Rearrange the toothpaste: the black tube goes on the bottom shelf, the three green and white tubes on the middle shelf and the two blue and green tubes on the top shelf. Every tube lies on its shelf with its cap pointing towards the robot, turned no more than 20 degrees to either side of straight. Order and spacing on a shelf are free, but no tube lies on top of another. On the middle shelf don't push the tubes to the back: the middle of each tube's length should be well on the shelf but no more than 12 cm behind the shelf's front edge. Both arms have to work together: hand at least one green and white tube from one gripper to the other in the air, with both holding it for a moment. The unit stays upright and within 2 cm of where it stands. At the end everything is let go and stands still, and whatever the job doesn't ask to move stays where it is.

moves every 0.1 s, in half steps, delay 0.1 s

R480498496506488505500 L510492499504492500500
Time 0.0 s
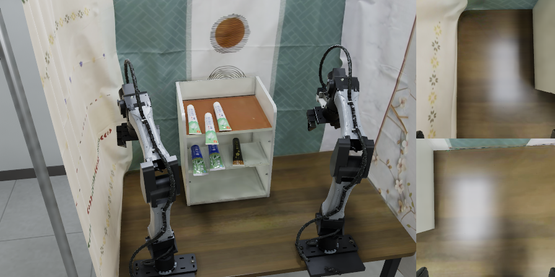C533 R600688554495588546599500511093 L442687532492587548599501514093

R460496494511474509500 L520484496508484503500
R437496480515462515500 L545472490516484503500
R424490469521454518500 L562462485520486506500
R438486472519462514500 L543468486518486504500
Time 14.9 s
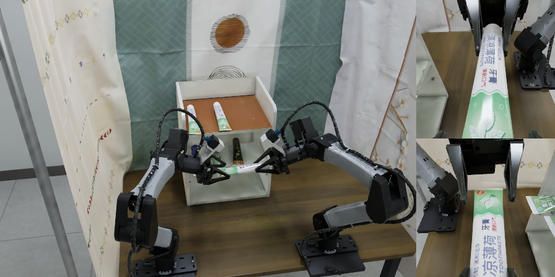C533 R536697510406534490490501599029 L515698508593534515515501401061

R499496494 L501504490
R515498493496496500490 L487506485496506500515
R529498494494496499490 L474506482498508500515
R534498497496502498490 L469504485498506500508
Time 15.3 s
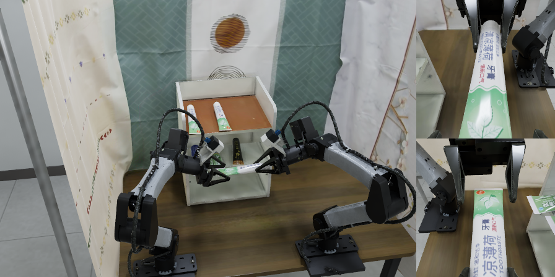C533 R538698510406534490491502600029 L513700507592536514515499401075

R529490494500504500490 L475492488502504498500
R522484498502510498490 L481488492504502496500
R522482506502518498490 L482486496504500496500
R522478520504532496490 L482484500504498496500
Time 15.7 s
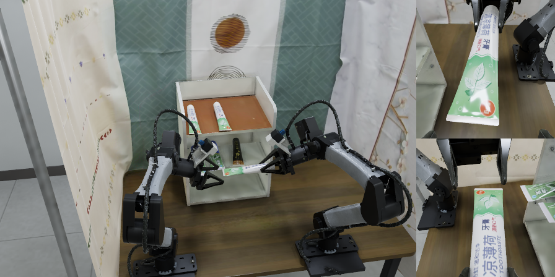C533 R542698512406535497498503600029 L508701507591537516518499402075

R523478536505544494490 L482484500502496496500
R519480552505552494490 L484484499502496498500
R518482564504558496490 L486486497502494498500
R514486569504560498490 L491484493504496498500
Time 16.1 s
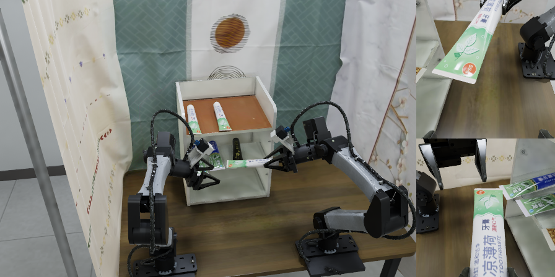C533 R545694517409536519520499598029 L505702508590538520522498403075

R512490573504562498490 L493484493504494498500
R511490575504562500490 L493486493502494500495
R513484577506564503490 L493490493500494500495
R515484578508566505490 L492494495498492500500
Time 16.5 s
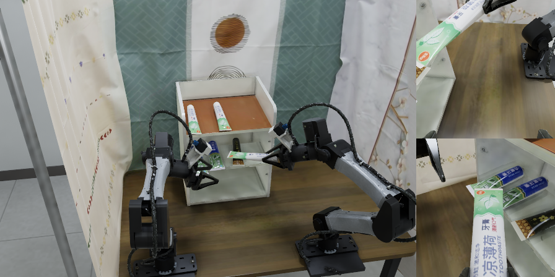C533 R545695523415538537540500592029 L504700506590537523524501403071

R517482578509566507490 L492496497498492502500
R519480576511568509490 L492498495498490502500
R521478576513568511490 L492500495496490504500
R520478572513568511490 L492504497496490504500
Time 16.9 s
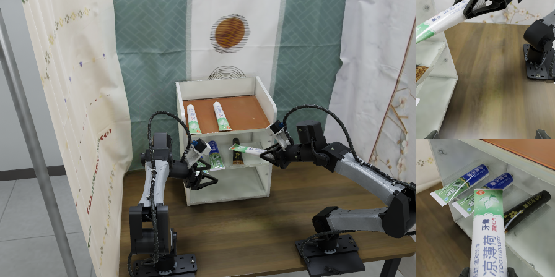C533 R544696530427538557561499579029 L504699505589537526527502404071

R520482572511568511490 L490506497494490503500
R522482566511568513490 L490506497494490503500
R523482562513568515490 L490508495494490503500
R523484556515568515490 L492508495496490504500
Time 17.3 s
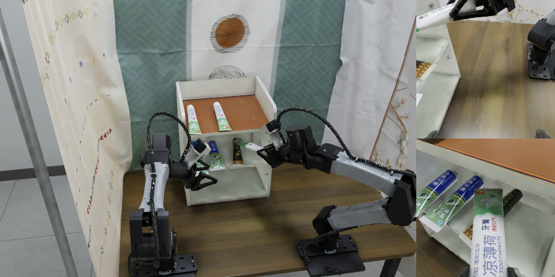C533 R544698537443537573579498562029 L503699505588538529531501405071

R524486550515566515490 L492508495496490502500
R518492542513558513490 L492508497496490502500
R513498533511548511490 L492506499496492502500
R514498527509540511490 L494506501496492502500
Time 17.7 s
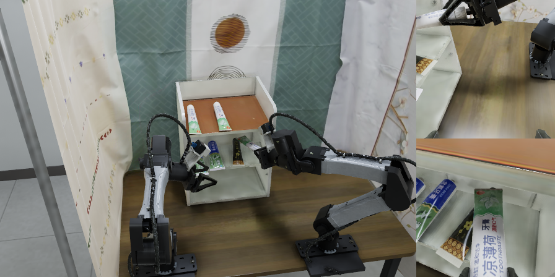C533 R542703541461536585590497543029 L502699504587539532534501406071

R514494523511536511490 L494506499496494502500
R514494519511534511490 L494506499498494502500
R513498517509530509490 L494506499498494502500
R513500517509528507490 L494506499498494502500
